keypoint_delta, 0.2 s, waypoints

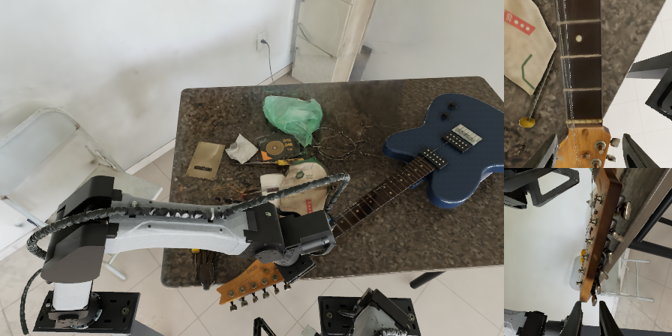R 17 696 99, -33 8 94, 30 95 3, 18. L 93 647 228, 31 93 20, 51 2 -86, 61. Camera 737, 0 81 59, 100 0 0

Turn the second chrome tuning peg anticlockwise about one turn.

R498505495492511496485504493 L493474499510496503499498506
